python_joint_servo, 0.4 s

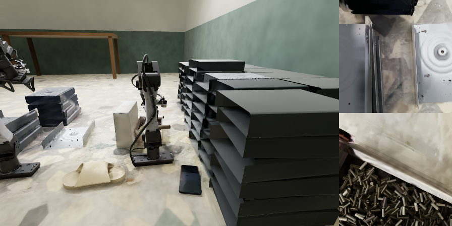R joints 4 95 68 -62 19 74, 296 -339 102, 4 -31 -95, -94 -34 7, 36. L joints 12 77 99 -85 7 12, 271 347 320, 47 -1 -88, -3 -100 0, 92. Camera -682 -289 514, 92 -14 -36, -15 -99 0
right.servo_j([0.078, 1.654, 1.185, -1.090, 0.325, 1.290])
right.gripper.move(0.036)
left.servo_j([0.207, 1.340, 1.731, -1.492, 0.121, 0.208])
left.gripper.move(0.092)

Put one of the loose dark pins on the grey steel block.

right.servo_j([0.102, 1.698, 1.216, -1.086, 0.400, 1.498])
